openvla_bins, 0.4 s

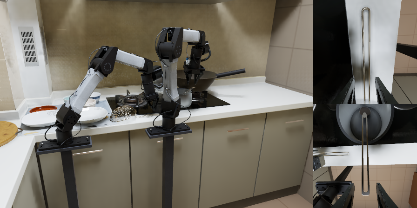R 194 -120 1259, -7 88 47, 96 -7 26, 41. L -17 19 1271, 20 91 36, 29 29 -91, 38. Camera 467, 0 -95 -32

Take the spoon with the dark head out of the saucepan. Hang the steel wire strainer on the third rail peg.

128 128 128 128 128 128 111 128 128 129 128 128 128 104
